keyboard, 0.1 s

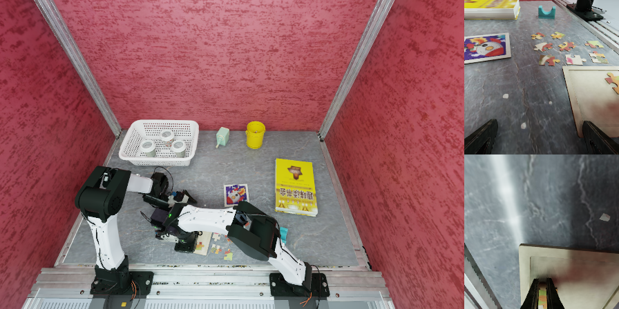R -149 850 245, 2 100 -3, 11 3 99, 7. L -167 852 378, 89 40 -20, -21 -1 -98, 93. Camera 866, 1 78 63, 100 -1 0

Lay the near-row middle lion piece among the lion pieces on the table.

R> a1 r2 x7
